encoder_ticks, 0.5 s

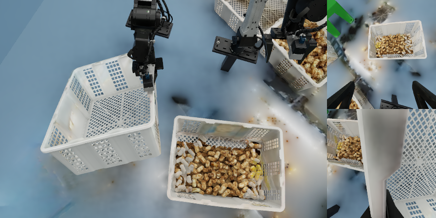R joints 13 87 80 -46 -11 -4, 381 -87 405, 52 32 -79, 39 -92 -12, 10. L joints 20 69 105 -86 0 12, 230 293 556, 61 22 -77, 19 -97 -13, 94. Camera 735 8 1297, -30 -3 -95, -28 96 6
2196,3039,2957,1520,1922,2005,10,2275,2831,3237,1073,2052,2183,94

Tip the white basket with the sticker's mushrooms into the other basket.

2196,3055,2846,1514,2038,1937,0,2275,2831,3237,1073,2052,2183,94
